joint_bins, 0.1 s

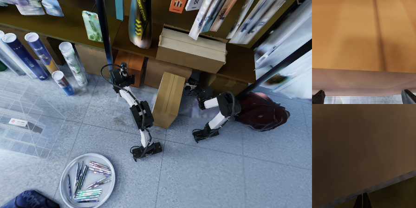R joints -2 97 22 79 -20 -64, 407 -184 188, 95 32 7, 8 -42 91, 0. L joints 13 112 83 -15 38 18, 525 247 177, 71 -46 -53, -45 -88 16, 92. Camera -118 380 1186, 34 -24 -91, -29 -95 15

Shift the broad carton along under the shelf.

127 129 130 127 124 128 0 127 130 131 127 128 128 255
